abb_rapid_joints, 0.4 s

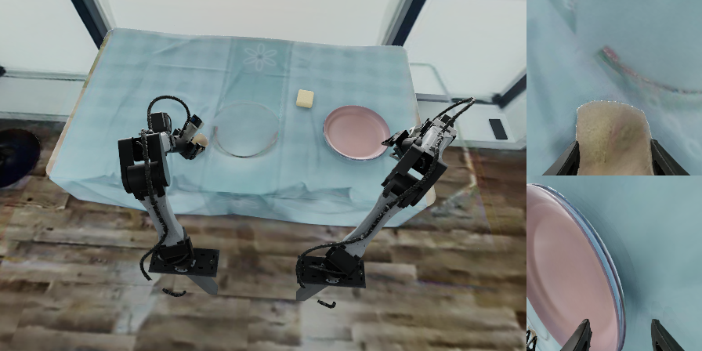R joints -36 134 110 -59 -33 5, 438 -442 50, 41 37 -84, -52 -66 -54, 52. L joints 17 112 59 -10 33 47, 426 261 15, 54 -41 -74, -62 -78 -2, 63. Camera -187 -8 986, 46 1 -89, 7 -100 2
T_ROB_R: MoveAbsJ [-36.4,133.7,110.3,-59.3,-32.5,5.4], vmax, fine, tool0;
T_ROB_R: g_MoveTo 52.3;
T_ROB_L: MoveAbsJ [16.7,111.6,59.5,-9.7,33.1,46.6], vmax, fine, tool0;
T_ROB_L: g_MoveTo 62.7;

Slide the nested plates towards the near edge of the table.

T_ROB_R: MoveAbsJ [-36.2,134.1,108.1,-59.5,-34.2,6.4], vmax, fine, tool0;
T_ROB_R: g_MoveTo 51.2;
T_ROB_L: MoveAbsJ [16.5,112.5,59.5,-10.2,31.6,46.6], vmax, fine, tool0;
T_ROB_L: g_MoveTo 58.1;
